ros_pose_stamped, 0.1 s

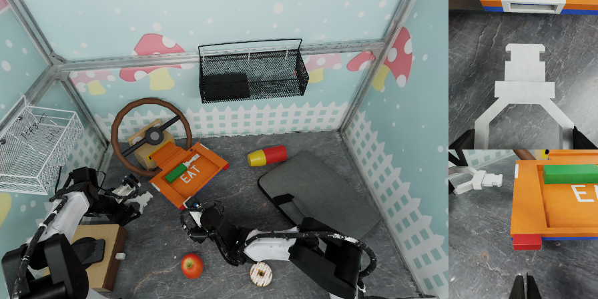R 302 122 98, 63 66 -42, 72 -69 0, 0. L 342 343 97, 32 -33 -89, -68 -73 2, 79. Camera -50 1 861, 64 0 -77, -4 -100 -3
right_pose: {position: {x: 0.3020, y: 0.1222, z: 0.0978}, orientation: {x: -0.776, y: -0.329, z: -0.494, w: 0.212}}
right_gripper: {position: 0.0000}
left_pose: {position: {x: 0.3425, y: 0.3427, z: 0.0973}, orientation: {x: 0.904, y: -0.356, z: 0.217, w: 0.094}}
left_gripper: {position: 0.0792}

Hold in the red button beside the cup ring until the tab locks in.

right_pose: {position: {x: 0.3020, y: 0.1221, z: 0.0965}, orientation: {x: -0.778, y: -0.330, z: -0.492, w: 0.212}}
left_pose: {position: {x: 0.3494, y: 0.3386, z: 0.1107}, orientation: {x: 0.897, y: -0.360, z: 0.238, w: 0.097}}
left_gripper: {position: 0.0388}
